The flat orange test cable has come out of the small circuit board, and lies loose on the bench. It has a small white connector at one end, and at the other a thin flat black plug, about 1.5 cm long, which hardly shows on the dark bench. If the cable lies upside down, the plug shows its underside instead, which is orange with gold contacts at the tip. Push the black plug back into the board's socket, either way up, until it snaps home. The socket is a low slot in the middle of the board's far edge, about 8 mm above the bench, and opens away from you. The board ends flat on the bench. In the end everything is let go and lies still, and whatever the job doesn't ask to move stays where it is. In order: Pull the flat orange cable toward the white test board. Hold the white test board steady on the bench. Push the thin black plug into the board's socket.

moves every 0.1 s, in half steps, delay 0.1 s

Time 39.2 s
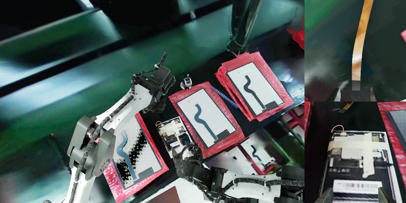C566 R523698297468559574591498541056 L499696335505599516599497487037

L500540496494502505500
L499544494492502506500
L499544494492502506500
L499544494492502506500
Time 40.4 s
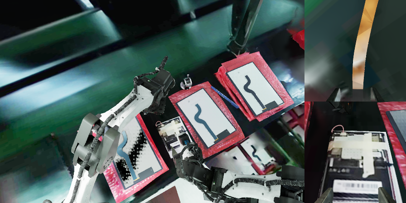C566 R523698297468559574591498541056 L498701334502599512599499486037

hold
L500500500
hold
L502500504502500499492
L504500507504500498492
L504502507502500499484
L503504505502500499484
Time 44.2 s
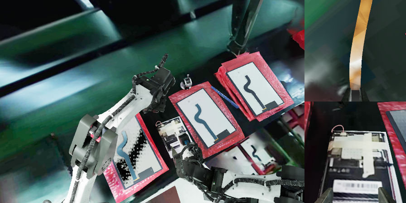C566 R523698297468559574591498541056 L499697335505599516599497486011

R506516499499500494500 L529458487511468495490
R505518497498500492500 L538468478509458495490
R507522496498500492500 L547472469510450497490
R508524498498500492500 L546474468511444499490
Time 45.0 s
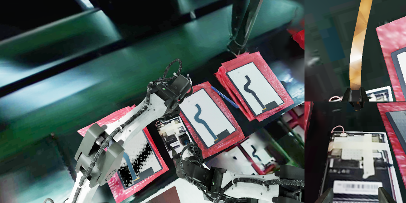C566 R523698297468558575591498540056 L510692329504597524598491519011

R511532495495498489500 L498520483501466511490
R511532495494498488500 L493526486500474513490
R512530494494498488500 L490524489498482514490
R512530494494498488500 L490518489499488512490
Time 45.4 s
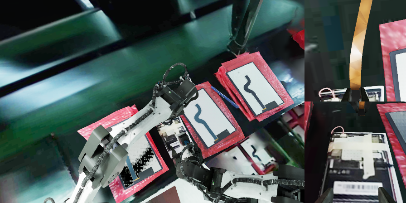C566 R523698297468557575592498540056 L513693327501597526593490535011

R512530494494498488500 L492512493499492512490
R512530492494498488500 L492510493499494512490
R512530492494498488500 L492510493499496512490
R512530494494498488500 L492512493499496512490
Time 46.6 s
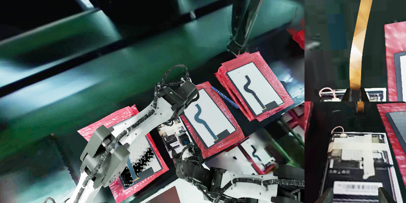C566 R523698297468557575592498540056 L512694327497597525592492538011

R512530494494498488500 L496504497
R512530494494498488500
R512530494494498488500
R512530494494498488500 L499504498499498503490
R512530494494498488500 L501510497
R512530494494498488500 L503514496497500504490
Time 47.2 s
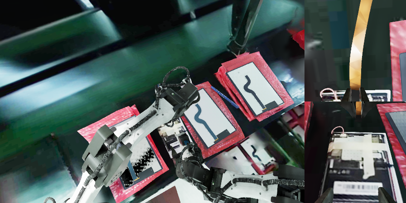C566 R523698297468557575592498540056 L512695326495597525592495539011

R512530494494498488500 L504516494
R512530492494498488500 L504518496497502504490
R512530492494498488500 L504514496
R512530494494498488500 L503512496
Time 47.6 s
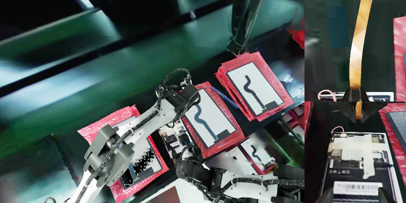C566 R523698297468557575592498540056 L512697325494597524592496539011

R512530494494498488500 L502508499
R512530494494498488500 L502504499
R512530492494498488500 L500504500
R512530492494498488500 L500504500
R512530492494498488500 L500504500
R512530494494498488500 L500504500
R512530494494498488500 L500504500
R512530494494498488500 L500504500
R512530494494498488500 L502504499
R512530492494498488500 L502504499
R512530494494498488500 L502504499
R512530494494498488500
R512530492494498488500
R512530494494498488500
R512530494494498488500
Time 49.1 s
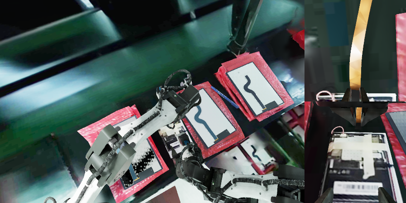C566 R523698297468557575592498540056 L513698325493597523592497538011

R512530494494498488500
R512530492494498488500 L503500496500502500490
R512530492494498488500 L507500492498502501490
R512530494494498488500 L509502487499504503490
R512530494494498488500 L510502484497504504490
R512530494494498488500 L506500481495504503490
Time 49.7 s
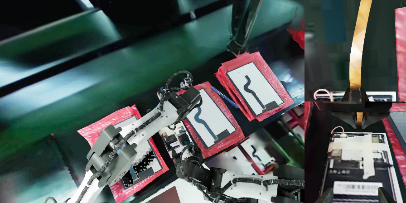C566 R523698297468557575592498540056 L514699324493597523593498537011

R512530494494498488500 L502500481494504501490
R512530492494498488500 L503502476489504501490
R512530494494498488500 L504504469487504502490
R512530494494498488500 L503504467487504502490
R512530494494498488500 L504504469487504502490
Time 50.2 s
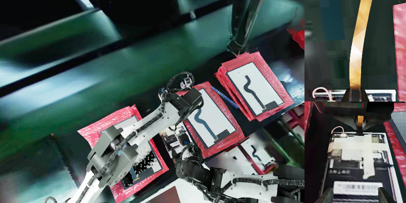C566 R523698297468557575592498540056 L514699323492597524593498537011

R512530492494498488500 L504504469487504502490
R512530494494498488500 L504504469487504500490
R512530494494498488500 L504504469487504500490
R512530494494498488500 L504504469487504500490
R512530492494498488500 L504504469487504500490
R512530492494498488500 L504504469487504500490
R512530492494498488500 L503504471487504502490
R512530494494498488500 L503504471489504501490
R512530494494498488500 L503504474489504501490
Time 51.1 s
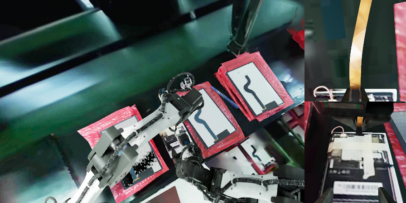C566 R523698297468557575592498540056 L514699323491597524593499536011

R512530494494498488500 L503504474489504501490
R512530492494498488500 L503504474489504501490
R512530492494498488500 L503504474489504501490
R512530494494498488500 L503504474489504501490
R512530494494498488500 L503504476489504501490
R512530494494498488500 L505504470488504499490
R512530494494498488500 L506506468487504500490
R512530492494498488500 L506506463487504500490
R512530492494498488500 L506508459485504501490
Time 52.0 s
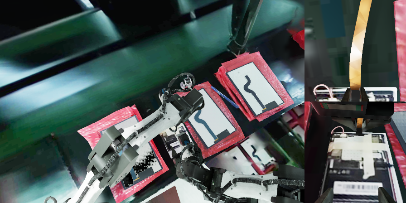C566 R523698297468557575592498540056 L514699322491597524593500536011

R512530494494498488500 L507508456484506499490
R512530494494498488500 L507508452482506500490
R512530494494498488500 L510510448480506501490
R512530494494498488500 L510510444480506501490
R512530494494498488500 L510512439478508500490
R512530494494498488500 L512512436478508500490
R512530494494498488500 L512512436478508500490
R512530492494498488500 L510512436478508500490
R512530492494498488500 L510512436478508500490
R512530492494498488500 L510512436478508500490
R512530494494498488500 L510512436478508500490
R512530494494498488500 L510512436478508500490
R512530494494498488500 L510512436478508500490
R512530494494498488500 L510512436478508500490
R512530494494498488500 L509510455482506500490
R512530492494498488500 L506506472488504499490
R512530494494498488500 L504504489494502496490
R512530494494498488500 L500500504500500496490
R512530494494498488500 L498498519504498496490
R512530494494498488500 L497496529506496495490
R512530494494498488500 L494494537511494495490
R512530494494498488500 L494494537511494495490
R512530494494498488500 L492492542512494494490
R512530494494498488500 L490490547515492495490
R512530492494498488500 L489488555515492495490
R512530494494498488500 L489486559517492494490
R512530494494498488500 L490486561519492493490
R512530492494498488500 L490484565521492494490
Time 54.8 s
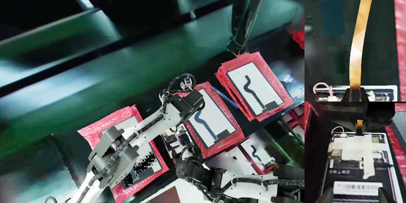C566 R523698297468557575592498540056 L514699322491597523593500536011

R512530494494498488500 L490484565521492494490
R512530494494498488500 L491484563521492494490
R512530492494498488500 L491484563521492494490
R512530494494498488500 L490484565521492494490
R512530494494498488500 L490484564521492494490
R512530492494498488500 L490484564521492494490
R512530494494498488500 L491484563521492494490
R512530494494498488500 L491484563521492494490
R512530492494498488500 L490482568523490493490
R512530492494498488500 L490480572523490493490
R512530494494498488500 L489476575526490494490
R512530494494498488500 L489474580528490493490
R512530494494498488500 L489470584529488492490
R512530494494498488500 L488468587531488491490
R512530492494498488500 L488468587531488491490
R512530492494498488500 L487468585529488492490
R512530494494498488500 L487468585529488492490
R512530494494498488500 L487468585529488492490
R512530494494498488500 L487468585530488494490
R512530492494498488500 L487468585530488494490
R512530494494498488500 L488468582530490494490
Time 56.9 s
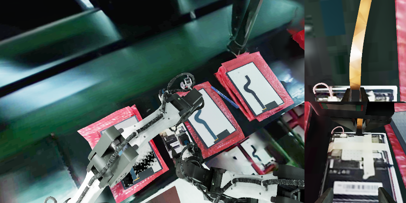C566 R523698297468557576592498540056 L514699322492597522593499537011

R512530492494498488500 L490468581531490495490
R512530492494498488500 L490468581531490495490
R512530492494498488500 L490468581531490495490
R514530493494498488500 L490468581531490495490
R514530493494498488500 L490468581531490495490
R514530493494498488500 L490468581533490495490
R513530491494498488500 L491470576531490495490
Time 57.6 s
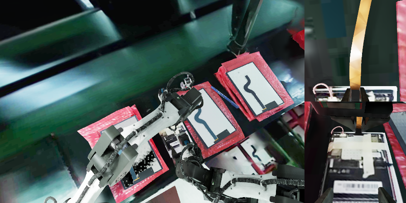C566 R523697298468557576592498539056 L514699323492597522593499538011

R513532491491496487500 L498472564530494496490
R510522493495498489500 L509476545523498497490
R510522493495498489500 L514476538522500495490
R511522495495498489500 L514476538522500495490
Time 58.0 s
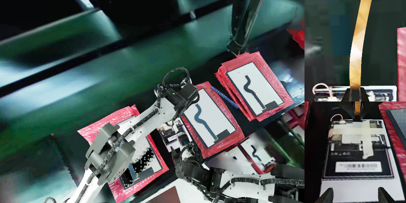C566 R523699297469558575592498540056 L511698328492596525591497541011

R511522495495498489500 L514476538522500495490
R510522493495498489500 L514476538522500495490
R510522493495498489500 L514476538522500495490
R510522493495498489500 L514478538522500495490
R511522495495498489500 L511484526516500496490
R511522495495498489500 L508490516510500497490
R504504496496498497500 L505498506504500500490
R496486497500498504500 L501504497498500501490
R489452501504498516500 L502506495
R481420503507498528500 L503508492
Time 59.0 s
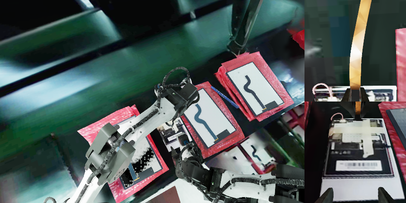C566 R523699297469558575592497540056 L511698328491596526591497540011

R488412499506500521500 L506514481495502503490
R500422491505500511500 L512516474492502502490
R514436484501502497500 L516516465492502502490
R519438479499504494500 L520516459490504503490
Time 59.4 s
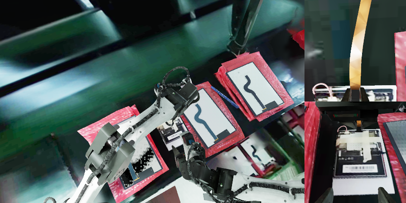C566 R524689296464556575591502542056 L511697329491596527591497541011

R521432483500506496500 L520518454488504504490
R527432486502508495500 L523518448487504502490
R531442491504510496500 L523518448487504502490
R528446493505510497500 L520520447486502503490
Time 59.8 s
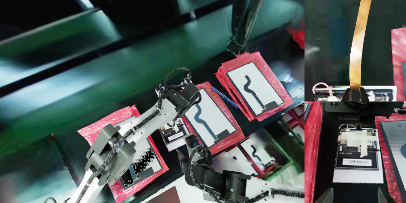C566 R528683291467561572590498543056 L512697328491596528592497540011

R516454501507508501500 L515520450486502503490
R504458507507508505500 L510518453486502503490
R495460512507508510500 L507520456486502503490
R488458513509508513500 L507520456486502503490
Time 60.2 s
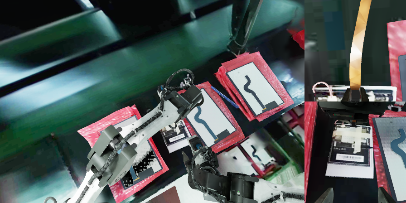C566 R532682289471563572590493543056 L514697327491595528592497539011

R484454513510508515500 L507520456484502504490
R482452513509508518500 L507520456484502504490
R482452513509508518500 L507520456486502503490
R480452514509508518500 L505520457486502503490
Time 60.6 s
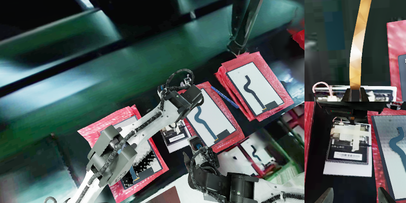C566 R533683289472564571590491543056 L514697327491595528592497539011

R480452514510508520500 L505520457486502503490
R480452514510508520500 L505522457484502504490
R480452514510508520500 L505522457484502504490
R480452514512508519500 L505520457486502503490
R480452514511506517500 L505520457486502503490
R480452514511506517500 L505522457486502503490
R479452513509506518500 L505520457486502503490
R479452513509506518500 L505520457486502503490
R479452513509506518500 L505522457484502504490
R479452513510506520500 L505522457484502504490
R479452513510506520500 L505520457486502503490
R481458512509506518500 L505520457486502503490
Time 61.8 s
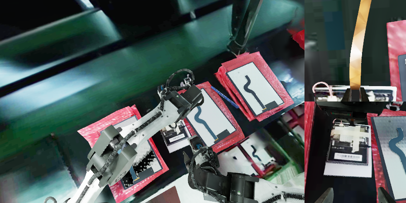C566 R532682289472564572590492543056 L514697327491595528592497539011

R483464511507506514500 L505522457486502503490
R483466511507506514500 L505522457486502503490
R483466511509506513500 L505520457486502503490
R485470510508506512500 L505522457484502504490
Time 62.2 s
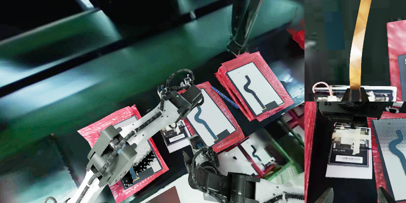C566 R532681290471563572590493542056 L514697327491595528592497539011

R485470510508506512500 L505522457484502504490
R485470510506504512500 L505520457486502503490
R485472510506504512500 L505520457486502503490
R487472509506504512500 L505522457486502503490
R487472509506504512500 L505520448481502503490
R487472509506504512500 L506520441479502504490
R485472510506504512500 L507520434478502505490
R487472509506504512500 L506518428475502504490
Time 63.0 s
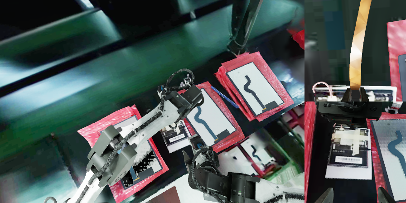C566 R532680290472563573591493542056 L514697327491595528592497539011

R486472507506504512500 L505520430475502504490
R486472507506504512500 L504520433475502504490
R486472507506504512500 L502522441478502505490
R486472507506504512500 L502524445479502504490
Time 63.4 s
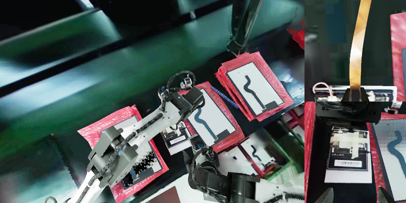C566 R532680290472562573591493541056 L514697325490596527592499540011

R486474507506504512500 L502524450479502504490
R486476507505502511500 L501526453481502503490
R488480506505502509500 L501526453481502503490
R488480506505502509500 L502526454482502505490
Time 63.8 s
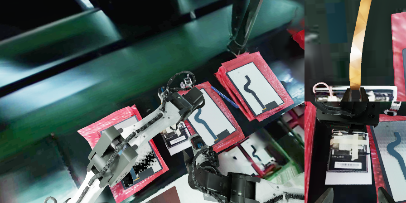C566 R532679290472561574591493541056 L514697324490596526592499540011

R488480506505502509500 L502526454482502505490
R489482505505502509500 L502526454481502503490
R489482505505502509500 L502526454481502503490
R488482504503502510500 L502526454482502505490
R488482504503502510500 L502526454482502505490
R488484504503502510500 L502526454481502503490
R488484504505502509500 L502526454481502503490
R488484504505502509500 L502526454482502505490
R488484504505502509500 L502526454482502505490
R489484505503502510500 L502526454481502503490
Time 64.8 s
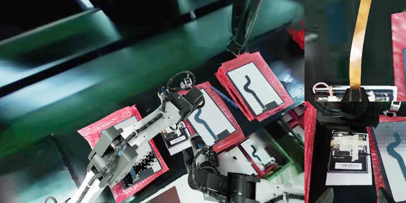C566 R532679290472561574591493540056 L514697324490596526592499540011

R489484505503502510500 L502526454481502503490
R489486505502500508500 L502526454482502505490
R491486505504500507500 L502526454482502505490
R491486505504500507500 L502526454481502503490
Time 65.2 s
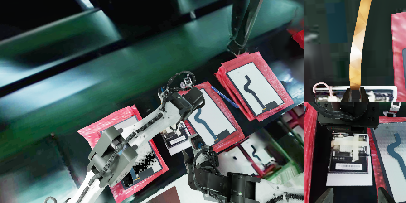C566 R531679290471561574591494540056 L514697324490596526592499540011

R491488505503500505500 L502526454481502503490
R493488504503500505500 L502526454482502505490
R493488504503500505500 L502526454482502505490
R493488504503500505500 L502526454481502503490
R493488504503500505500 L502526454481502503490
R493488504503500505500 L502526454482502505490
R493488504 L502526454482502505490
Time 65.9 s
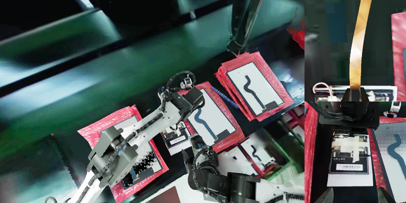C566 R531678290471560574591495540056 L514697324490596526592499540011

R495490503 L502526454482502505490
R496494502 L502526454481502503490
R498496501 L502526454481502503490
L503526456482502505490
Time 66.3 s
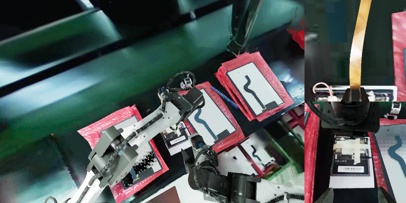C566 R531677291470559575592496540056 L514697324490596526592499540011

L501524457484502504490
L501524457484502504490
L502522459484502504490
L502522459484502504490
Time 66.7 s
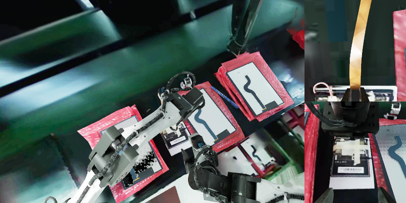C566 R531677291470559575592496540056 L514698324490596526592499540011

L501522453482502505490
L498522447480502505490
L496524444479502508490
L495528442478502509490
L494534445478502509490
L494538447478502509490
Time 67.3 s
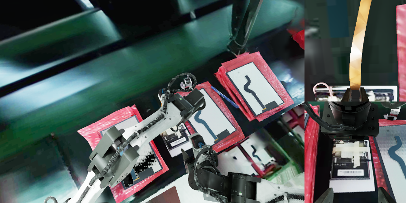C566 R531677291470559575592496540056 L514698323489596524592501540011

L494536452479504508490
L494538452479504508490
L493544450479504511490
L493544450479504511490
L500500500500500500490
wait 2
L504502496
L504502496500500500522
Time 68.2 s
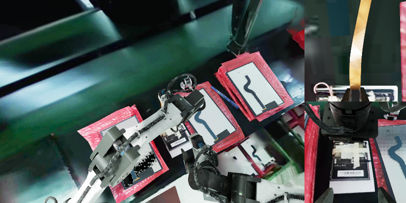C566 R530677291470559575592496540056 L514699322488596524592502540011

L504502494498500501522
L502504495498500501517
L503504492
L500508491
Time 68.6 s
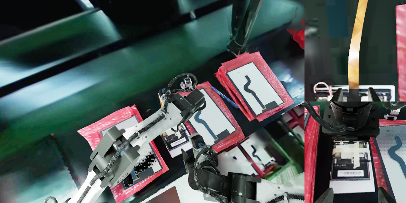C566 R530677291470559575592496540056 L514698323488596525592501540031

L500508491
L504486494501502497500
L505464497504500494500
L506442499508500489500
L508420503512500485500
L504406504513500482529
L501402506515498481529
L496410506514498484515
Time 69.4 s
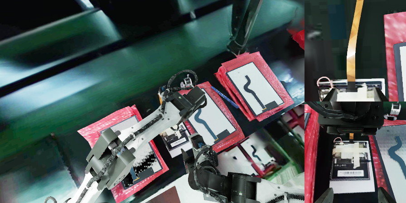C566 R530677291470559575592496540056 L515691324493595529592495540052

L494422505511498486500
L489428505509496487500
L488426504511496486500
L492434502509498487500
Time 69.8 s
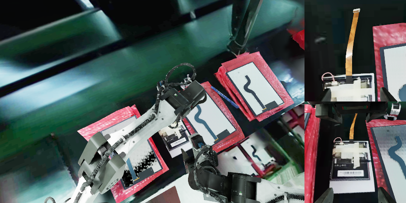C566 R530677291470559575592496540056 L515684325497594533591489541060

L496446497506500490500
L496464493504500494500
L496476493
L496476493
